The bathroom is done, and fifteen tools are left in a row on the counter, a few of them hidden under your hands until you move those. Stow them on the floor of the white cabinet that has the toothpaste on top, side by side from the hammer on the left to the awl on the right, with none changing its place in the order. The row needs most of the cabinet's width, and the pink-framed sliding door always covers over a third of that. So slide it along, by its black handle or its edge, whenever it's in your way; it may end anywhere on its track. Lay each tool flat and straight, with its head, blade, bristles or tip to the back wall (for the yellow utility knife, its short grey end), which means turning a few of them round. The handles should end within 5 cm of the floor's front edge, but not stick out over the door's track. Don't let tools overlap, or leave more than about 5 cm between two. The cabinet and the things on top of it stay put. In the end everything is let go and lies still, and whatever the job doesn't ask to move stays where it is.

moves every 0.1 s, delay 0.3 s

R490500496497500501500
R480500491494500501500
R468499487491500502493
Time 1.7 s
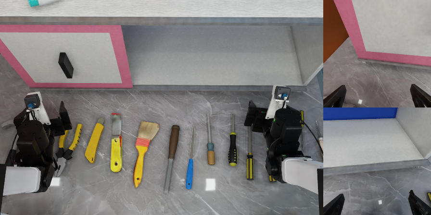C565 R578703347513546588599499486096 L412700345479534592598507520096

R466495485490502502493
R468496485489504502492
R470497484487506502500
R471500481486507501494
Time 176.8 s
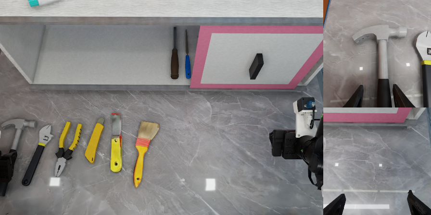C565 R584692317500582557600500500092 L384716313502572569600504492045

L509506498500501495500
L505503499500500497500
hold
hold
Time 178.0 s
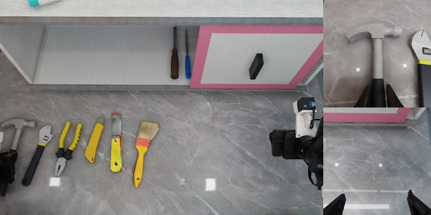C565 R584692317500582557600500500092 L386718312506571570600500492023

L500500500500500500486
L500492500
L500484500
L501472501
L499462505
L498455512502501503490
L498451517503501504490
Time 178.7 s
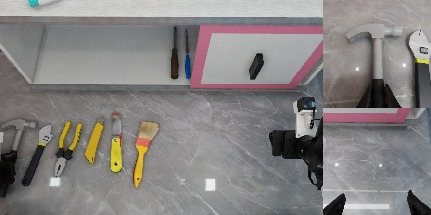C565 R584692317500582557600500500092 L387717311507572569600498492021

L504454519503501503490
L507457519503500502490
L503468515503499501490
L496475512503499502490
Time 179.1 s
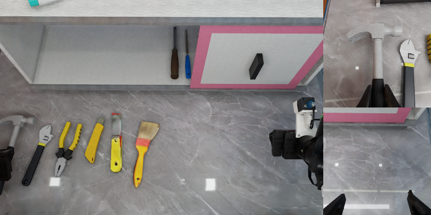C565 R584692317500582557600500500092 L389707312507573568600499491021

L492481510504499503490
L490481511505499505490
L489480512506500505490
L489480513506500506490
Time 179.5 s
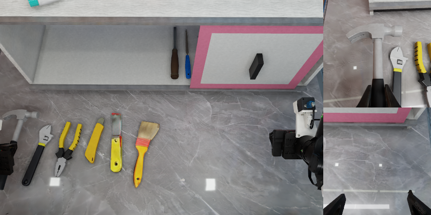C565 R584692317500582557600500500092 L393703314509574567599496491021

L490481512506500506490
L493486509505501504490
L495492505503500503490
L498496503
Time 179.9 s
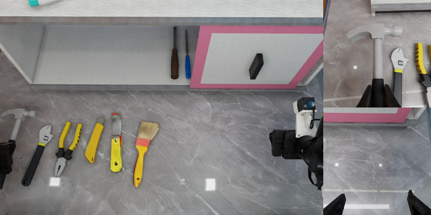C565 R584692317500582557600500500092 L392701315508573567600497492021

L499497502
L499498501
L499498501
hold
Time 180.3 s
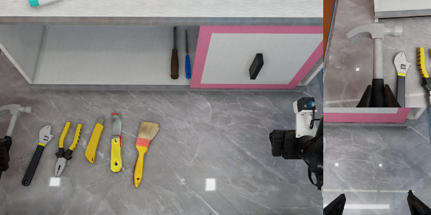C565 R584692317500582557600500500092 L390699316506572569600499492021

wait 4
L508500508
L515500516
L522500525501498499490
L523500528501495499490
L521502529500492499490
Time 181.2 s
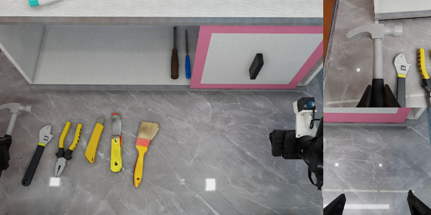C565 R584692317500582557600500500092 L393698319507571570599501490021

L520504529500491499490
L516506531499489499490
L513506533499489499490
L509502537500489500490
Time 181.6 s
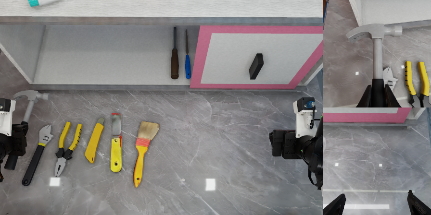C565 R584692317500582557600500500092 L403696327509570571599501487021

L507497542502489501490
L504495545503489502490
L503496546503490502490
L499498546503491502490
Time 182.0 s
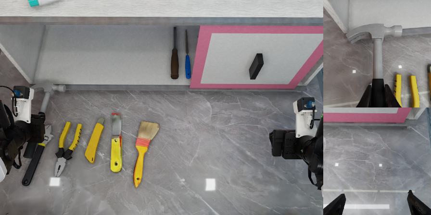C565 R584692317500582557600500500092 L412699336509573568599498489021

L497499546503492502490
L495499546502493503490
L494499547502494503490
L493499547502494503490
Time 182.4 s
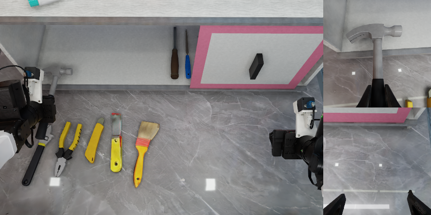C565 R584692317500582557600500500092 L416698350507572569600497493021

L491501546502495503490
L490504544501495503490
L490505543500495502490
L491506542499496502490
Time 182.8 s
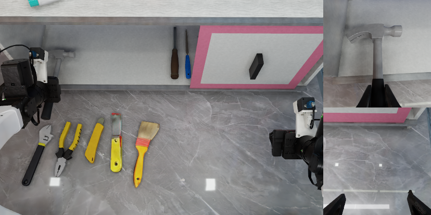C565 R584692317500582557600500500092 L417696365506571570600497494021

L492507541498496502490
L492509539498496503490
L492511538497496503490
L492513534497496503490
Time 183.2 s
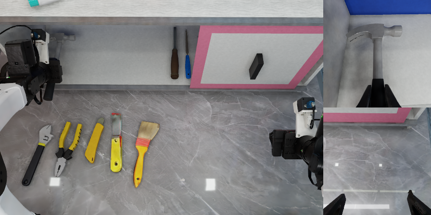C565 R584692317500582557600500500092 L416695382505569572600497495021

L492514531496496502490
L492514518497496502490
L492518514497496502490
L492522511496496502490
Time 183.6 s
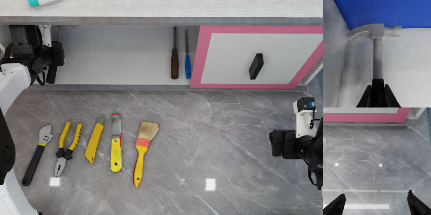C565 R584692317500582557600500500092 L416695395505569572600498495021

L493522512497497503490
L493522510498497503490
L493522506498497503490
L493519507499497503490
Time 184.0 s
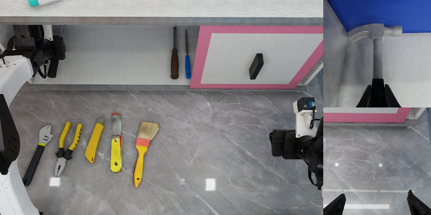C565 R584692317500582557600500500092 L416697399505570572600497496021

L493517508500496503490
L493515508500496503490
L493514508501497503490
L493513508502497503490
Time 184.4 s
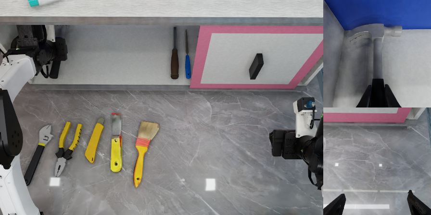C565 R584692317500582557600500500092 L416702400505572570600497496021

L493512508502497503490
L492510507502497503490
L492510505501497503490
L492509505501497503490
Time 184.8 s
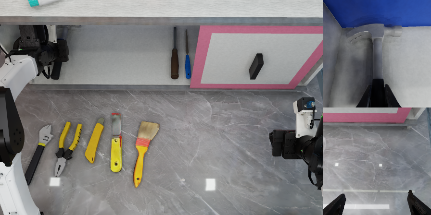C565 R584692317500582557600500500092 L416704400505572569600497496021

L492508505501496503490
L492508505501496503490
L492508505501496503490
L493507504501497502490
L495504503
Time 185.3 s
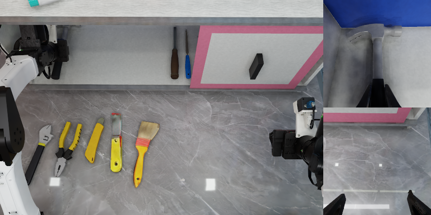C565 R584692317500582557600500500092 L416705401505572570600497496021

L497502501
hold
hold
hold
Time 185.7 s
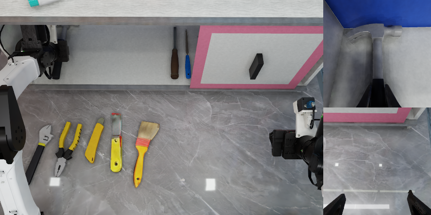C565 R584692317500582557600500500092 L414706402502571571600499498021

hold
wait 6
L501501499499500500515
L501501499499500500515
L500501499499500500512
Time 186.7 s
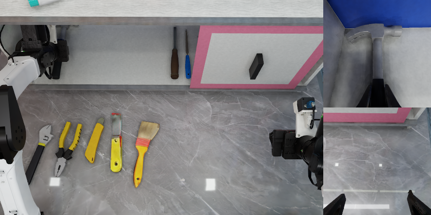C565 R584692317500582557600500500092 L414706402501571571600500498021

L500509493496500500500
L500516488493500500500
L501516488493500500500
L501504489496500500500
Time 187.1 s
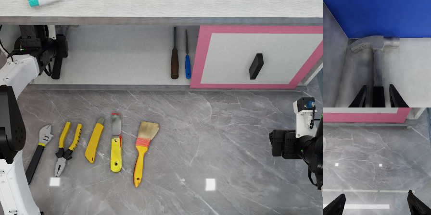C565 R584692317500582557600500500092 L414703405501567575600500498034

L500491491499500500500
L500472492504500500500
L500452493509500501500
L500449480509500501500
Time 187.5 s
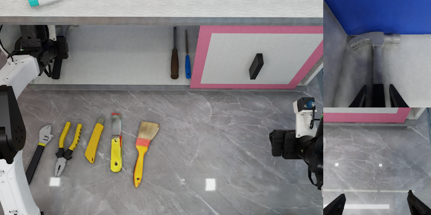C565 R584692317500582557600500500092 L414704404501569573600500498034

L500454469509500501500
L499468471506500501500
L499479469505500501500
L498485468504500500500
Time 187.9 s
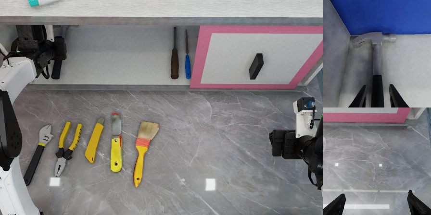C565 R584692317500582557600500500092 L414698399501567574600500498034

L497489471504500500500
L496485471505500500500
L495481470507500501500
L495484475506500501500
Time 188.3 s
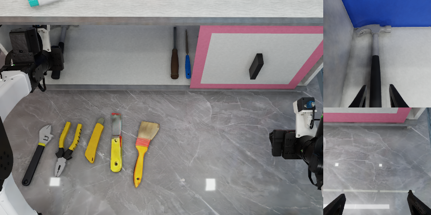C565 R584692317500582557600500500092 L415695387501567574600500498034

L496485473506501501500
L495486472506501501500
L495493462503503501500
L495494460502505501500
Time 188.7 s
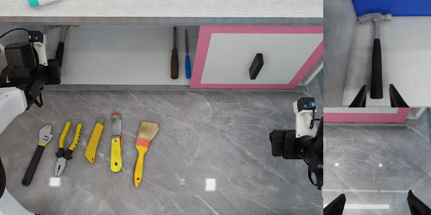C565 R584692317500582557600500500092 L414694376500566575600500500034

L495495462502507501500
L496498461501508501500
L497502460500509501506
L498505460500509501506
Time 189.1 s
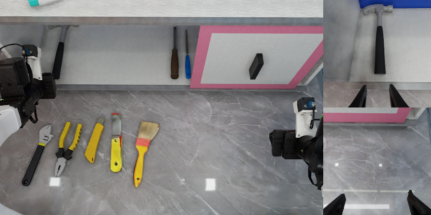C565 R584692317500582557600500500092 L412695364500567574600500500034

L499507459499510501505
L500510457498510501500
L500510457497510501500
L500510457497510501500
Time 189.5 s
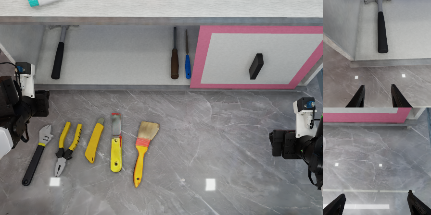C565 R584692317500582557600500500092 L409697351503568573600501495040

L501511456497510500505
L501513455497510500505
L503514455496511500500
L503514457496512500500
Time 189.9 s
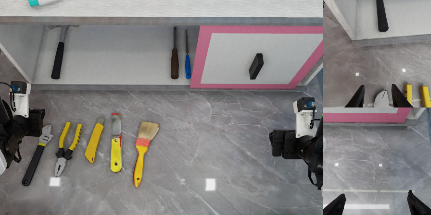C565 R584692317500582557600500500092 L407700338505570571600502491042

L505516462496512499500
L507520465497512499500
L510516476498510498500
L510517482499509498500
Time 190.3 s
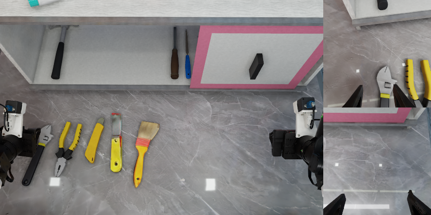C565 R584692317500582557600500500092 L403704324508573568599502486045

L508514488501507499500
L506513490502505499500
L506513494502505499500
L505511498502504499500
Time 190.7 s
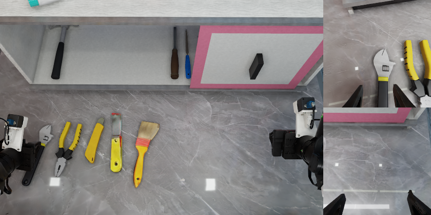C565 R584692317500582557600500500092 L404709318512576565598501481045

L505510499503504499500
L504508499503503499500
L504508500503503499500
L504507501503503499500
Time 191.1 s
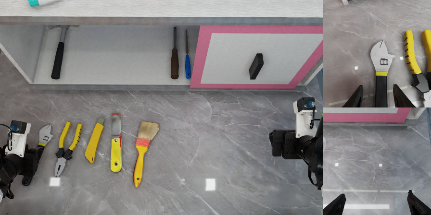C565 R584692317500582557600500500092 L404714316512576564598501480045

L504508501503503498500
L505507500503503498500
L505504500502503498500
L505501500502503499500
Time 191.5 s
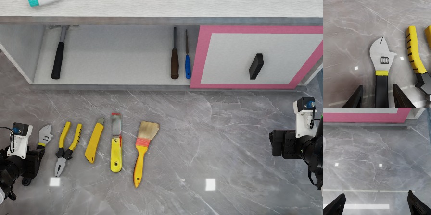C565 R584692317500582557600500500092 L404717315512576564598501480045

L505499500502503499500
L505500500502503499500
L505500499502503498500
L505500499502503498500
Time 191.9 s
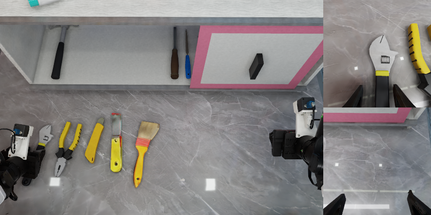C565 R584692317500582557600500500092 L404718315512576564598501480045

L505501499501503498500
L504501499
L503501499
hold
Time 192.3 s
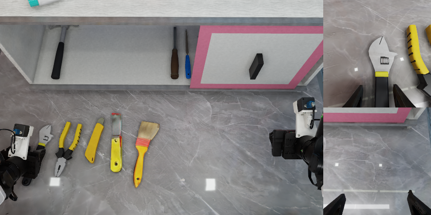C565 R584692317500582557600500500092 L405718316514575565598501478045

hold
hold
hold
hold
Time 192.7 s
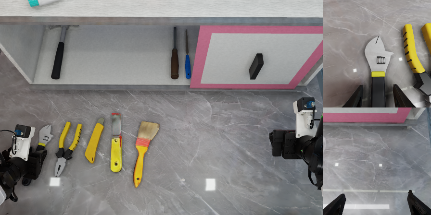C565 R584692317500582557600500500092 L406718315516574565597500477045

L499500500500500500460
L499500500500499500460
L499500500500500500480
L499500501500500501486
L499500501500500501486
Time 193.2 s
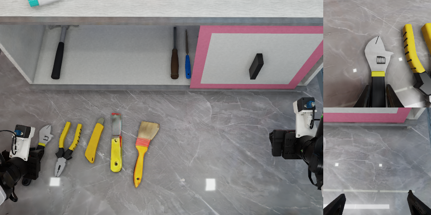C565 R584692317500582557600500500092 L406718315516574565597500477023

L499500501500500500486
L500491501
L500483501
L501472502
L500462506
L500456513
L502456515
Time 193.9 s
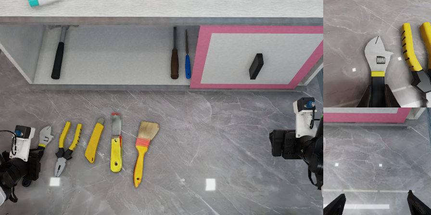C565 R584692317500582557600500500092 L407717314517576563597498477020

L506460516
L506463517
L503472514
L499479510502497500490
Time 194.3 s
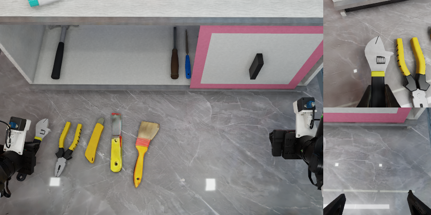C565 R584692317500582557600500500092 L407707317517574565597500475020

L496486506502497501490
L496487506502498501490
L496486507504498502490
L495485509504498502490
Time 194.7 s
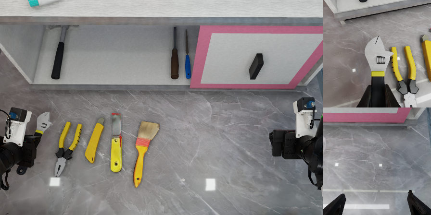C565 R584692317500582557600500500092 L409702319518576563597498475020

L495485509505498502490
L497487507504499502490
L499493504503500501490
L500497502
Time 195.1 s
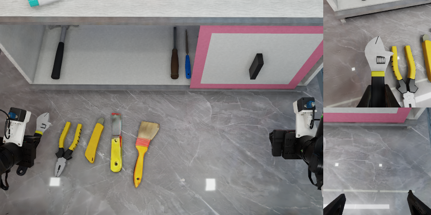C565 R584692317500582557600500500092 L409701320517576563597498476020

hold
hold
L504500511500499500490
L508500520500498500490
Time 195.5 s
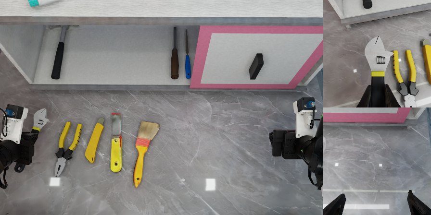C565 R584692317500582557600500500092 L408699321516575565597499477020

L512500531500496500490
L511499538501493500490
L509498541502490501490
L508497543502489501490
L506496544502488501490
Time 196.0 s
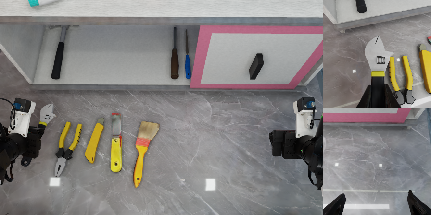C565 R584692317500582557600500500092 L413699326517575564597499475020

L506496544502488501490
L506497544503488501490
L507498543502488501490
L507499542502488501490
